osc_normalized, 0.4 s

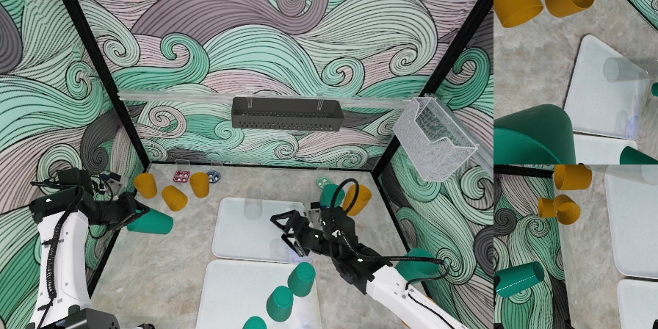R 295 -48 229, 50 76 -43, -11 -44 -89, 91. L 309 347 272, 53 -43 -73, 21 -76 61, 6. Camera -46 39 852, 69 3 -72, 5 -100 1

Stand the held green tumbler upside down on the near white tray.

[0.069, 0.087, 0.056, 0.273, -0.017, 0.021, -1.00, 0.066, -0.258, 0.032, -0.277, -0.059, -0.044, 1.00]
